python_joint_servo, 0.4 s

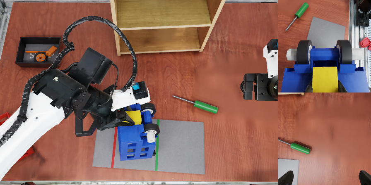R joints -2 74 71 -62 -1 -2, 300 -311 211, 42 0 -91, 1 -100 0, 93. L joints -33 86 73 -58 35 39, 216 45 200, -9 -63 -77, -97 -12 22, 30. Camera 22 22 855, 37 0 -93, 0 -100 0
right.servo_j([-0.030, 1.293, 1.242, -1.076, -0.010, -0.033])
right.gripper.move(0.093)
left.servo_j([-0.580, 1.493, 1.279, -1.013, 0.617, 0.674])
left.gripper.move(0.030)

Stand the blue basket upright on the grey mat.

right.gripper.move(0.094)
left.servo_j([-0.558, 1.492, 1.434, -1.164, 0.652, 0.321])
left.gripper.move(0.000)
